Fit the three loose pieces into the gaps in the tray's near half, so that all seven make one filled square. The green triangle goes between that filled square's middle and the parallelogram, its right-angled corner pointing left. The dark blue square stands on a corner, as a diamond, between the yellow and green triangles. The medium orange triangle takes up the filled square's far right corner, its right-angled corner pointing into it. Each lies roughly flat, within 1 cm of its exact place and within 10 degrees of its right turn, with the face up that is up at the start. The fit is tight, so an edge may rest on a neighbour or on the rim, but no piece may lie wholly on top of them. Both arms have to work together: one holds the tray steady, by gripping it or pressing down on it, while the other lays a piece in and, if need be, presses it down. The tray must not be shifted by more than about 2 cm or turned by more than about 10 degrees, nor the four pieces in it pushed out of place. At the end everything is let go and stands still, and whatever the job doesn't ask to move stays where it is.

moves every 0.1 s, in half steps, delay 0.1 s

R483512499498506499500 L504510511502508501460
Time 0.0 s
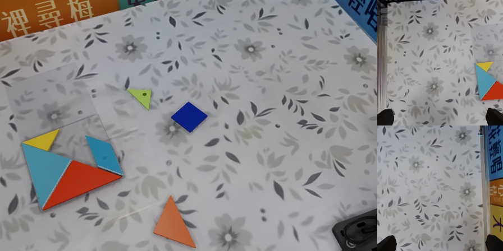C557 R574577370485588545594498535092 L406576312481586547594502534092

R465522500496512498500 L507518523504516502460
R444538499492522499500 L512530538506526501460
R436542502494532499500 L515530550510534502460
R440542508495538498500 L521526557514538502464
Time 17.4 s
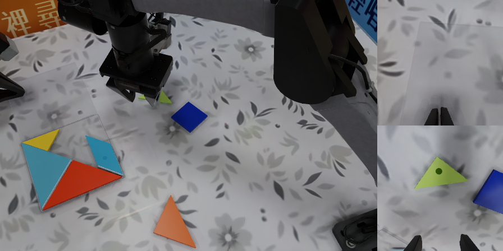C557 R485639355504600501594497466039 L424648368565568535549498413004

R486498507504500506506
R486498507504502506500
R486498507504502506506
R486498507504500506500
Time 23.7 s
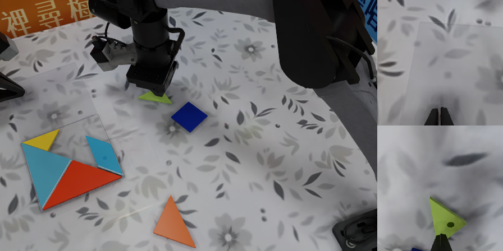C557 R491647365502600500525500597000 L424648368565568535549498413004

R492462514502488514500
R492462514502494514500
R491462511502498514500
R491460511502500514500
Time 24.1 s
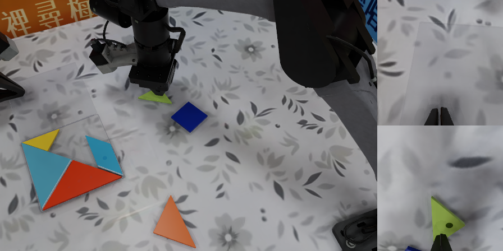C557 R491647366502600500520500598000 L424648368565568535549498413004

R491462511502500514500
R491462511502502514500
R491462511502502514500
R493462512502502514500
R493462512502502514500
R491462511502502514500
R491462511502502514500
R493462512502502514500
R491462511502502514500
R493462512502502514500
R493462512502502514500
R493462512502502514500
R493462512502502514500
R491462511502502514500
R491466511503502512500
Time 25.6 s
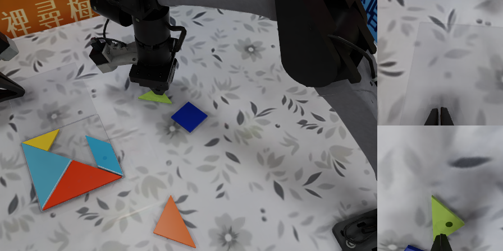C557 R490645366499600500520500598000 L424648368565568535549498413004

R492478508502500510500
R495490502
R495494502
R497492503
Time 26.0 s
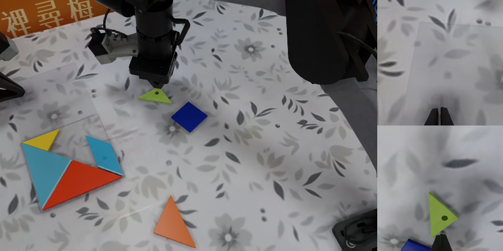C557 R490644367497600500520500598000 L424648368565568535549498413004

R497492503
R497492503
R497492503
R497492503501500503540
R497492503501500503540
R497492503501500503540
R497492503501500503521
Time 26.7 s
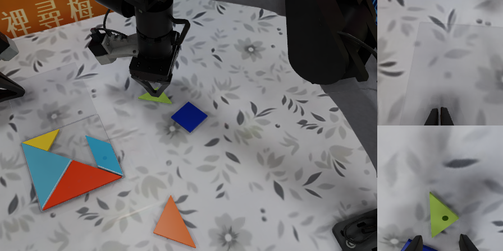C557 R490644367497600500520500598048 L424648368565568535549498413004

R497492503501500503512
R497492503
R497492503
R497492503
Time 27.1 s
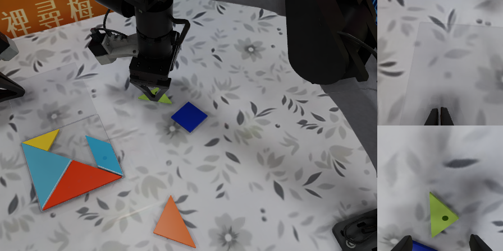C557 R490643367496600500520501598059 L424648368565568535549498413004

R497492503
R495500507
R496510509
R496518509
R497526507
R499534502
R501538498498502499500
R501532498
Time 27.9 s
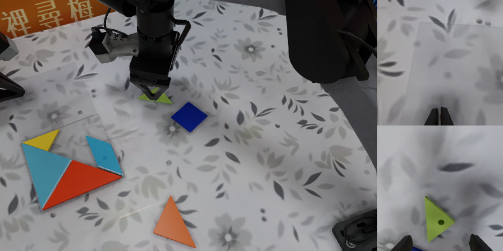C557 R490645368495600501520500598059 L424648368565568535549498413004

R500528500
R500528500
R503530499
R505528498
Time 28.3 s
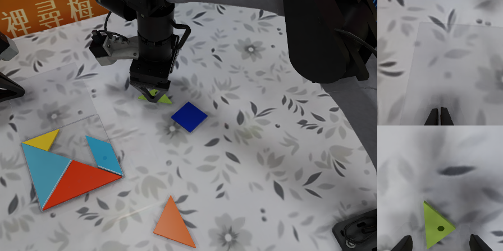C557 R489647368494600501520500598059 L424648368565568535549498413004

R503526497
R503528497
R506528496
R506530496
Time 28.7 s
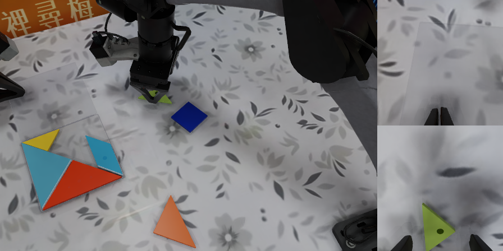C557 R489648369494600502521500598059 L424648368565568535549498413004

R506530496
R504530495
R504528495
R506528496498502495500
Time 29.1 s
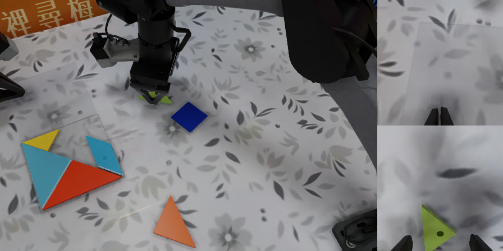C557 R489648368493600502521500598059 L424648368565568535549498413004

R506526496498502495500
R506526496498502495500
R507526494496502494500
R507524494496502494500
R507524494496500494500
R507524494496500494500
R506524496498500495500
R507524494496502494500
R507524494496502494500
R507524494498502495500
R506524496498500495500
R506522496496500494500
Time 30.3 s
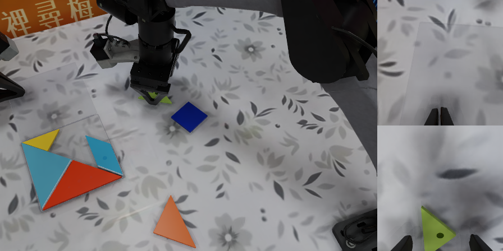C557 R489649368494600502521500598059 L424648368565568535549498413004

R503520497
R503520497
R503518499
R503518499
R501518498
R501518498
R501518498
R501518498
R501518498
R501518498
R501518498
R501516498
R503514499
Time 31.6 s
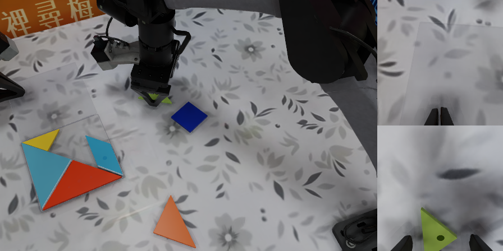C557 R489650368494600501521500598059 L424648368565568535549498413004

R501508498
R501508498
R500508500
R501510498
R501512498
R501512498
R501512498
R501512498
R501512498
R501512498
R501512498
R500508500
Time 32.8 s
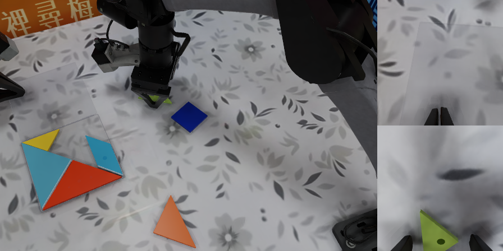C557 R489651368495600501521500598059 L424648368565568535549498413004

R503508499
R503508499500500500495
R503508499500500500495
R503508497499500497492
R504508495499500497492
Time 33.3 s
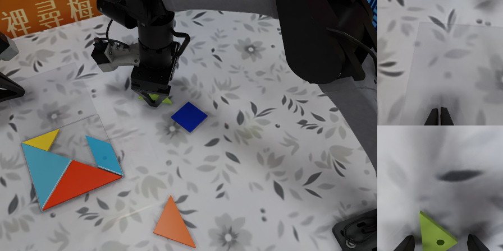C557 R489651368494600501521500598053 L424648368565568535549498413004

R506508496499500497492
R503508497499500497492
R504508495499500497492
R504508495499500497492
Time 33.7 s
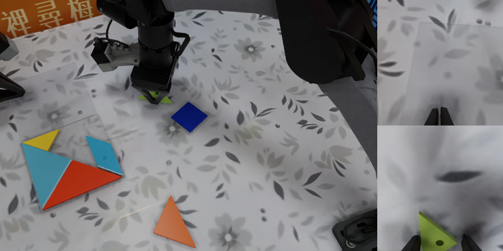C557 R489651369494600502521500598040 L424648368565568535549498413004

R504508495498500499492
R506508496498502499492
R504508495499500497492
R507508494497500497492
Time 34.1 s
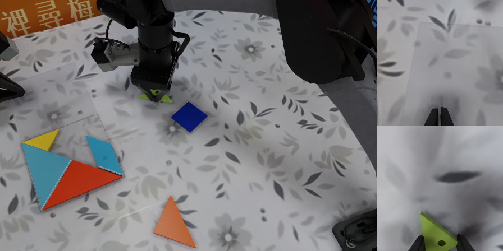C557 R489651369494600502521499598032 L424648368565568535549498413004

R507508494497500497495
R505508493497500497495
R503490493498498499506
R503472493498494499500
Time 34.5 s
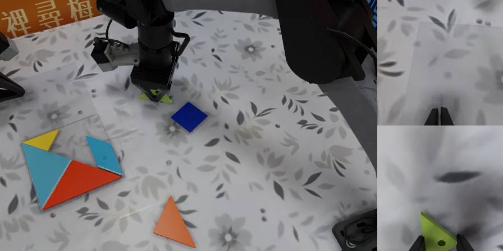C557 R489651369494600502521499598032 L424648368565568535549498413004

R500464489498480499500
R498456484498466499500
R499462478497454497500
R501470472497448497500
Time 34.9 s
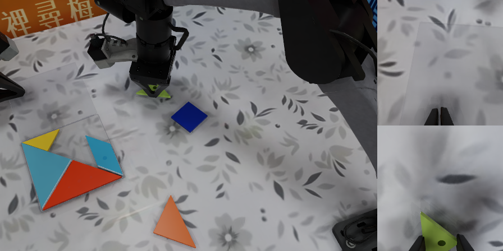C557 R488647369493600502511498599032 L424648368565568535549498413004

R501476468495444496500
R499482462495442496500
R495482461495440496500
R495486463497440497500
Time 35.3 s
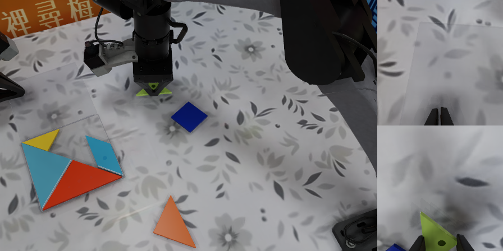C557 R487645367493600501486498599032 L424648368565568535549498413004

R496490463495440496500
R498494464495442496500
R498496464495442496500
R498498464495442496500
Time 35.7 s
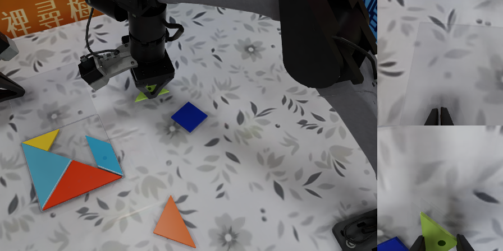C557 R486644365493600500461497592032 L424648368565568535549498413004

R497500462493440495500
R497500462493440495500
R497502462493440495500
R500504461493440495500
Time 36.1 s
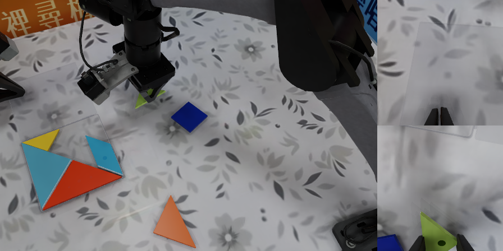C557 R484645362494600498438498578032 L424648368565568535549498413004

R499506462493444495500
R501506463493446495500
R501510468493454495500
R503514469493460495500
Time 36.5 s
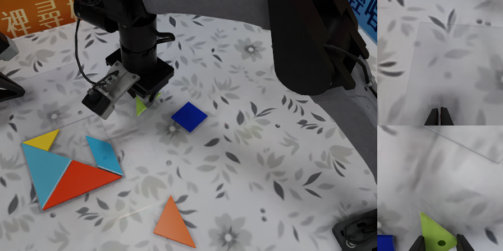C557 R483646360495600497421498561032 L424648368565568535549498413004

R506512472493472495500
R506512476493480495500
R506516476493486495500
R505518478493490495500
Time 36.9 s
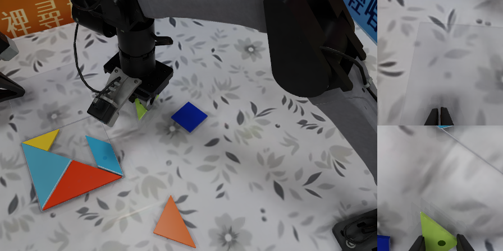C557 R483648359496600497415498553032 L424648368565568535549498413004

R505520478493492495500
R505520478495494498500
R505520478495494498500
R505520478495494498500
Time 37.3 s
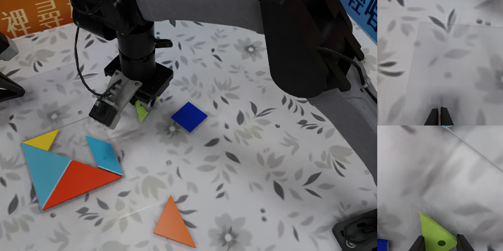C557 R483650359497600496415500553032 L424648368565568535549498413004

R502510481496494498500
R502508481496496498500
R503506479495496498500
R504506480495496498500
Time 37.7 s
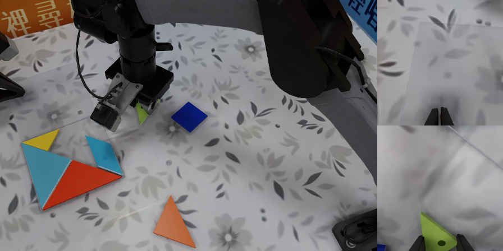C557 R483651359497600496415499552032 L424648368565568535549498413004

R504506480495496498500
R504506480495496498500
R504506480495496498500
R504506480495496498500
R504504482495496498500
R505504485496496498500
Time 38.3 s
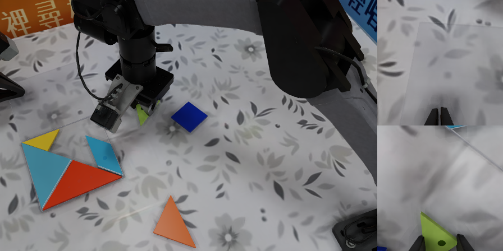C557 R483651358497600495415500552032 L424648368565568535549498413004

R504502486
R504502486
R504504486497496497528
R504502486497496497528
R503504488496498498516
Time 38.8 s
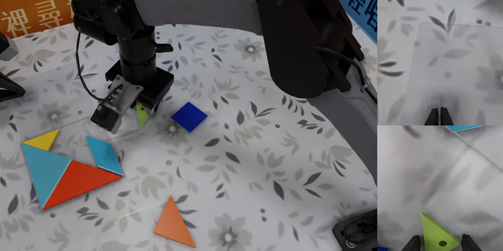C557 R483651357497600495414500551059 L424648368565568535549498413004

R505504493
R506504496
R506504496
R506484496499500497500
R506466496502500496500
R505450498511504490500
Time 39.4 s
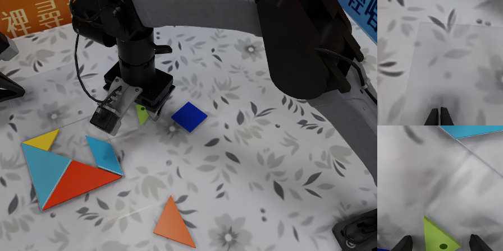C557 R483651357497600495414500551059 L424648368565568535549498413004

R505434502523508484500
R508440508534516478500
R519458511539526471500
R528482515540538469500
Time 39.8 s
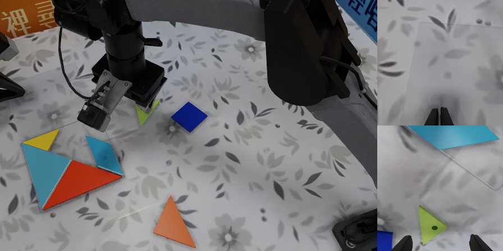C557 R479642356500600506415496552059 L424648368565568535549498413004

R532492521539546471500
R532494523531566483500
R527488523526584496500
R525484522525608509500
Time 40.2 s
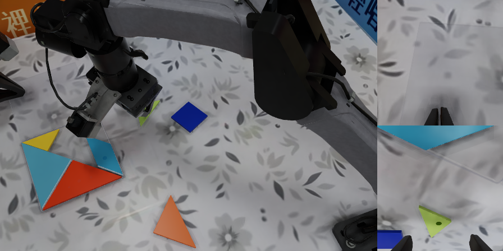C557 R481643356511598517429495571059 L424648368565568535549498413004

R521484518525626518500
R517486516525638522500
R518488514524644524500
R516486514524648524500
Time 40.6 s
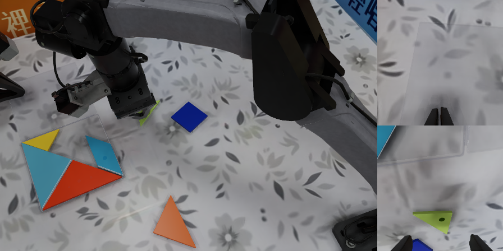C557 R481643357511598518482484597059 L424648368565568535549498413004

R516488514524650524500
R516488514526650525500
R513488515526652525500
R513488515525652527500
